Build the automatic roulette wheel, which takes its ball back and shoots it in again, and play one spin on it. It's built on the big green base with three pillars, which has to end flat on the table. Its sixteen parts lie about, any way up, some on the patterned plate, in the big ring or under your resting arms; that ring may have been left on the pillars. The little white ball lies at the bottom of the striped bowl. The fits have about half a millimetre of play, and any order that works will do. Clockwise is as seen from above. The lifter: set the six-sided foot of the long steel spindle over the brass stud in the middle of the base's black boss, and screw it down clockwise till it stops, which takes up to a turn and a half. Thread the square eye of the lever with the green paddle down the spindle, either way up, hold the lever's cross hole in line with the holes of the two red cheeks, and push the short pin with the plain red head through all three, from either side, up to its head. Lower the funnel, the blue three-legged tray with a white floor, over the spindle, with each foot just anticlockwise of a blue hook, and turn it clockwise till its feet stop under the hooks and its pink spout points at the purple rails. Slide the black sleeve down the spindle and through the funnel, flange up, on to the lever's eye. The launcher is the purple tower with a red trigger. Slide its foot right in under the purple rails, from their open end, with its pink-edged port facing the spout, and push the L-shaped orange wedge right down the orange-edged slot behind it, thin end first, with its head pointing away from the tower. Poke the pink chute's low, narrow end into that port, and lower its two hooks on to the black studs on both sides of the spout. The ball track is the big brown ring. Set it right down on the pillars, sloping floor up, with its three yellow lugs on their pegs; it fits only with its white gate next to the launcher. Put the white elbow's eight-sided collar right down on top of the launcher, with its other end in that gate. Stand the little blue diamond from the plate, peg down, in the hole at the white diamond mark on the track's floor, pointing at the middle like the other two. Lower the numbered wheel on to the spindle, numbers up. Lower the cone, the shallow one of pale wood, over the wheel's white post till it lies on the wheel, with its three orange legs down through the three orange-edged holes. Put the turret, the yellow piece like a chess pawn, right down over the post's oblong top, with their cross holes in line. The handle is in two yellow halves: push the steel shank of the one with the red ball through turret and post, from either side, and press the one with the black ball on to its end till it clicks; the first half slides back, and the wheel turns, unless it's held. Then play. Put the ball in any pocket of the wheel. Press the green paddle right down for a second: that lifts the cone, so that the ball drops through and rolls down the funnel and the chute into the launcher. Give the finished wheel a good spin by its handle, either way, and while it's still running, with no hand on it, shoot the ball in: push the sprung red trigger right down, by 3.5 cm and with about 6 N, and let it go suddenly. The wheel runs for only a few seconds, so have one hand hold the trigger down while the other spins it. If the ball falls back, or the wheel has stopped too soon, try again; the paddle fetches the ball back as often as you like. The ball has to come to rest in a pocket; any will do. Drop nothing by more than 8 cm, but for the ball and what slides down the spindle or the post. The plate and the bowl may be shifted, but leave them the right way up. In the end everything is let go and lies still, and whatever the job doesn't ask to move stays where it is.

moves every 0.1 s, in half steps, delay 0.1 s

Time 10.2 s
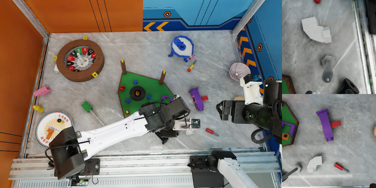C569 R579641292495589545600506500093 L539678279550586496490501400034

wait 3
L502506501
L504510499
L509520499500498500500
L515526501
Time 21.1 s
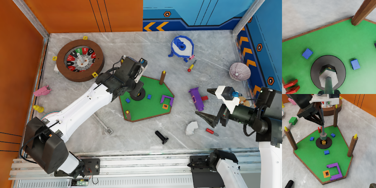C569 R555643298424542549553498585093 L497676330531586541581499441010

L504510499
L504508499
L504508499
L503508499
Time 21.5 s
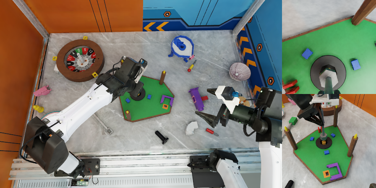C569 R555643298424542549553498585093 L497676330531586541581499441010

L501508498
L500508500
L501506498
L503504499
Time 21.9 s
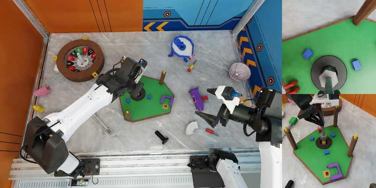C569 R555643298424542549553498585093 L497676330530586542581500441010

L500504500
hold
hold
hold
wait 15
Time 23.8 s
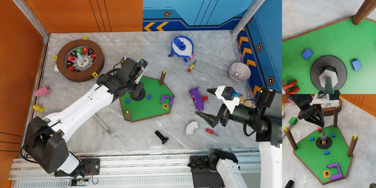C569 R555643298424542549553499585093 L498677330530586541581500441010

hold
L500506500
L497514501
L497522501
L500526500
L501524503
L501522503
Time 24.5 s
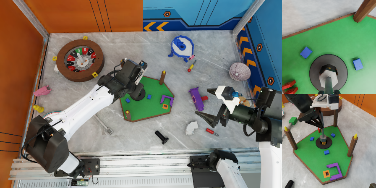C569 R555643298424542549553499585093 L497680330530586541581500441010

L501518503
L500518500
L500518500499502497500
L500516500
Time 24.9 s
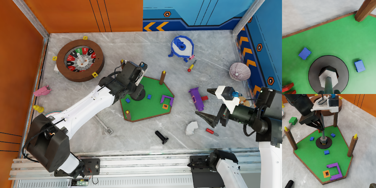C569 R555643298424542549553499585093 L497682330530586541581500441010

L500512500
L500508500
L500504500
hold
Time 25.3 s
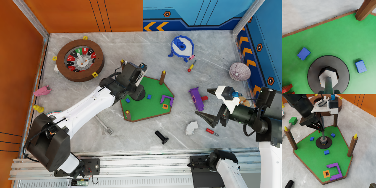C569 R555643298424542549553499585093 L497684330530586541581500441010

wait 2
L500502500500500500514
L500502500500500500512
L498502499500500500507
L497504497
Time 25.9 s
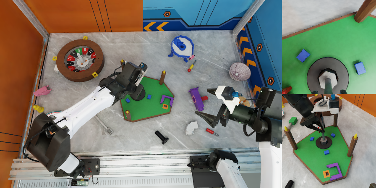C569 R555643298424542549553499585093 L498684331532585542580499441022

L495506496
L495504496
L495504496
L494504498
L494504498
L494502498
L496502499
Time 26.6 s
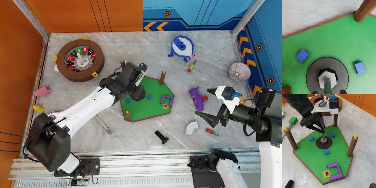C569 R555643298424542549553499585093 L498684330532585541580499440022

L496500499
L496500499
hold
hold
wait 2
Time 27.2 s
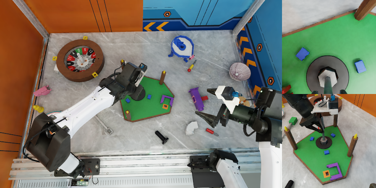C569 R555643298424542549553499585093 L498684330531586541580499440022

hold
L499490497
L496482492
L487462484
L478440477501496498500
L458428470499482497500
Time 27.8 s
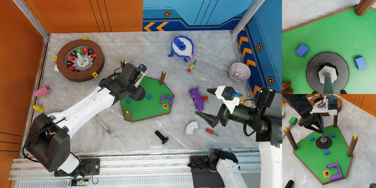C569 R555643298424542549553499585093 L496684328530587539580499441022

L440428467495468496500
L413452470488446498536
L391478473481428499536
L376508472477416500519
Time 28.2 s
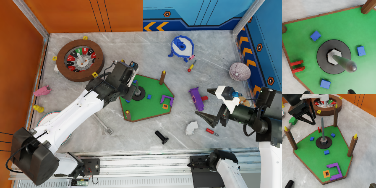C569 R555643298424542549553499585093 L487674325526587542588496453048

L371524470476410502500
L371530468478408501500
L375526469483408500500
L376524466487408502500
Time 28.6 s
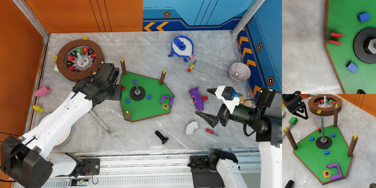C569 R555643298424542549553499585093 L468678321507592537600494495058

L378524462489408502500
L380530454490408503500
L381534448492410504500
L394540453494420506500
